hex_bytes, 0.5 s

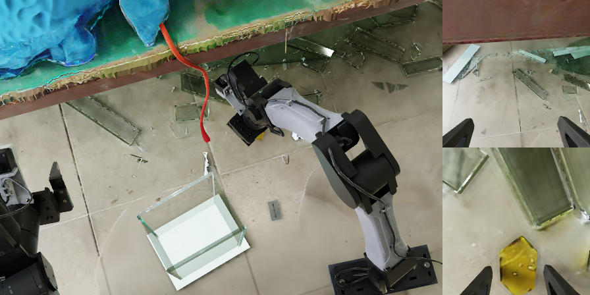R 64 1301 390, -12 99 12, 71 0 70, 57. L -316 963 202, -15 57 81, 98 -1 20, 92. Camera 1321, 0 97 25, 100 0 0

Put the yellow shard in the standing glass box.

7F4802801800800800642800800800800800800000
